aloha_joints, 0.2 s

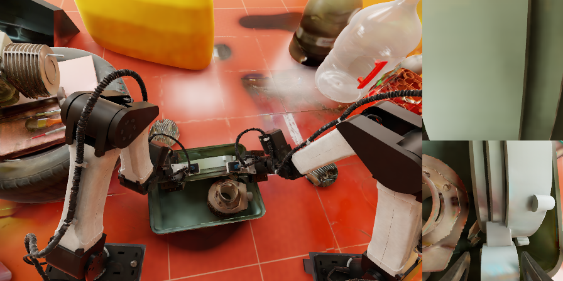R joints 31 129 46 20 -19 -66, 299 -61 114, 20 51 -84, 94 13 30, 59. L joints -19 139 30 51 17 57, 287 155 74, 38 -45 -81, -92 -22 -31, 83. Camera 33 80 797, 48 -4 -88, 4 -100 6
[-0.336, 2.418, 0.526, 0.882, 0.301, 1.002, 0.88, 0.544, 2.245, 0.811, 0.341, -0.337, -1.158, 0.63]

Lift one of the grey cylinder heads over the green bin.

[-0.332, 2.355, 0.480, 0.845, 0.298, 1.008, 0.89, 0.541, 2.168, 0.786, 0.293, -0.335, -1.164, 0.64]
